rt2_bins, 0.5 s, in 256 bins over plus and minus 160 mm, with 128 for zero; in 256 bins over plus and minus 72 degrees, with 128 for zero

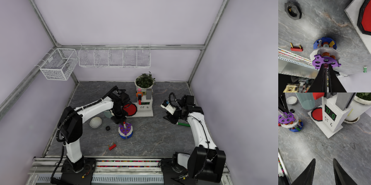R 270 -248 172, 39 53 -76, 82 -58 1, 44. L 238 45 110, -20 -19 -96, 69 -72 0, 9. Camera -132 -64 886, 64 0 -77, 0 -100 0

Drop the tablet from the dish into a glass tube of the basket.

0 128 128 128 128 128 128 136 126 127 122 129 128 116 245
